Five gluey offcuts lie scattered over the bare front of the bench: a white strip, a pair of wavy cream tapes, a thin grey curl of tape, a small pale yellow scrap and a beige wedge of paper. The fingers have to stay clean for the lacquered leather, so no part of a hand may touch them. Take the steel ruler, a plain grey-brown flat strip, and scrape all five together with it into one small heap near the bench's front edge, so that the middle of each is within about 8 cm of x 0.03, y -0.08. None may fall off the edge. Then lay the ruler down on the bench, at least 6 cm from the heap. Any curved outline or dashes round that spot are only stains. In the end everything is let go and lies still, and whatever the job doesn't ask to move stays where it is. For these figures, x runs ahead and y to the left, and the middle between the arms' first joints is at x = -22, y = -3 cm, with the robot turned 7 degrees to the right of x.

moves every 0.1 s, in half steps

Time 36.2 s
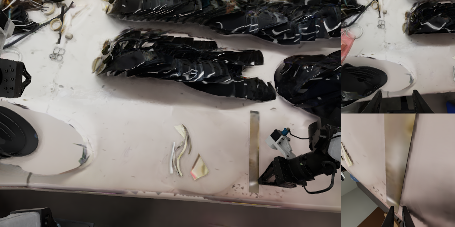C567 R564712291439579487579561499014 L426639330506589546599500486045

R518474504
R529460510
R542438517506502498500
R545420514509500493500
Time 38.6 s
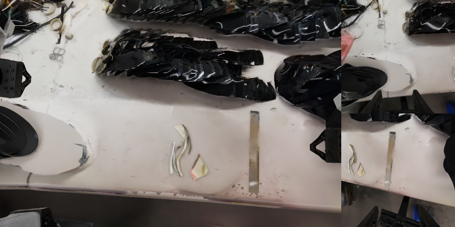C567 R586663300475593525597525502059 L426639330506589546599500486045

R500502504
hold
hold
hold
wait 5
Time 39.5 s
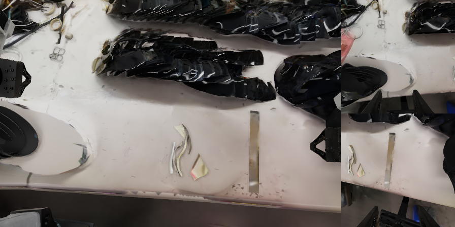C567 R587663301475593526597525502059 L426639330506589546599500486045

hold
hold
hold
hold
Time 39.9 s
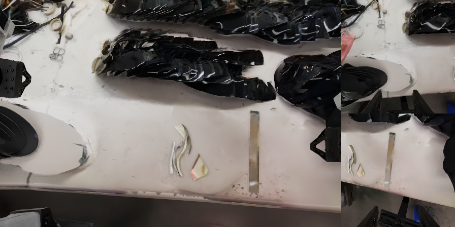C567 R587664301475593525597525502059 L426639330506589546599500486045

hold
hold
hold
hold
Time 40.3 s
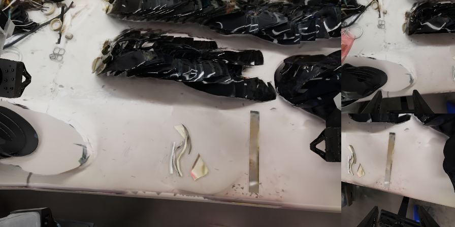C567 R587664301475593525597525502059 L426639330506589546599500486045

done
